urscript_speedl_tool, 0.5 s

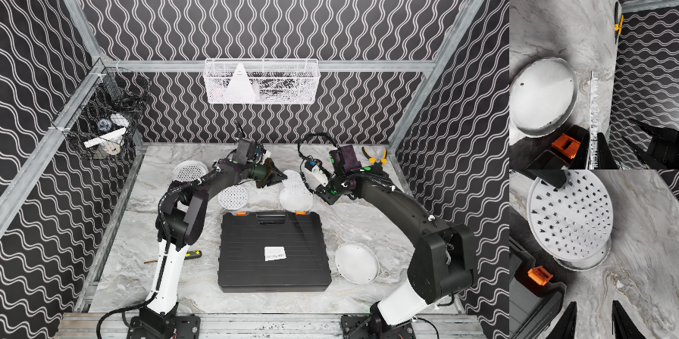R 230 727 511, -19 87 46, 70 -22 68, 36. L 103 748 580, 88 46 12, 46 -89 5, 10. Camera 879, 0 77 64, 100 0 0

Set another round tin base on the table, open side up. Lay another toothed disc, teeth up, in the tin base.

speedl(in_tool([0.002, -0.066, -0.077, -0.24, 0.83, -1.17]), a=5) # right
rq_move(120) # right
speedl(in_tool([-0.007, 0.000, 0.001, -0.01, 0.00, 0.00]), a=5) # left
rq_move(247) # left
